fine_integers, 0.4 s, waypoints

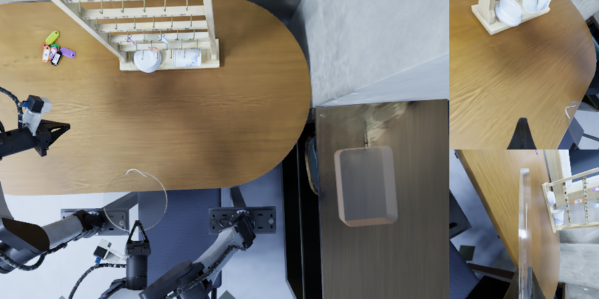R 11 75 92, 91 7 -41, 41 -31 86, 8. L 290 251 151, 30 -67 -68, -58 -69 43, 0. Camera 241 -169 1104, -2 -1 -100, -1 -100 1
1069,7546,9243,17786,13558,12105,760,28985,25149,15050,23306,-6260,6670,0

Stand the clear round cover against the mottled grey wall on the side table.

5426,10672,20080,22429,12384,14763,0,28993,25136,15074,23297,-6262,6678,0
